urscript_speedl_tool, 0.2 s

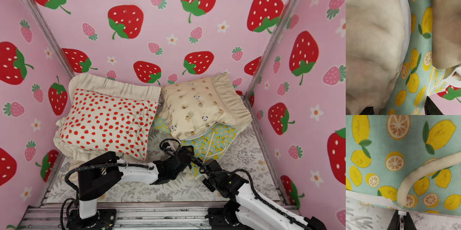R 179 831 298, -5 85 52, 71 -34 62, 7. L 77 776 394, 47 45 76, 39 -88 28, 56. Camera 876, 0 78 63, 100 0 0

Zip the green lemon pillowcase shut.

speedl(in_tool([0.004, 0.004, 0.003, -0.02, 0.02, 0.00]), a=5) # right
rq_move(255) # right
speedl(in_tool([0.000, 0.002, -0.001, 0.00, 0.00, 0.00]), a=5) # left
rq_move(117) # left
